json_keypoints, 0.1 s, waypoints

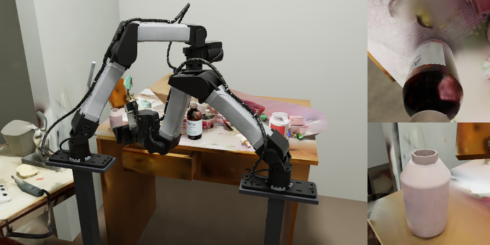R 212 244 38, 64 76 -8, 77 -64 0, 85. L 269 -2 138, -1 0 -100, 83 -55 -1, 64. Camera -869 -266 549, 89 24 -39, 26 -97 0
{"right": {"points": [134.7, 152.5, 48.0, 171.2, 277.9, 38.1, 251.9, 210.3, 38.5]}, "left": {"points": [270.4, -1.7, 258.0, 304.2, -24.9, 137.6, 233.8, 21.9, 138.5]}}

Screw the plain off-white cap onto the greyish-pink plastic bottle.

{"right": {"points": [135.4, 152.2, 48.4, 171.9, 277.6, 37.2, 252.7, 209.8, 38.1]}, "left": {"points": [271.3, 0.2, 257.0, 304.3, -24.2, 136.6, 234.4, 23.1, 137.5]}}
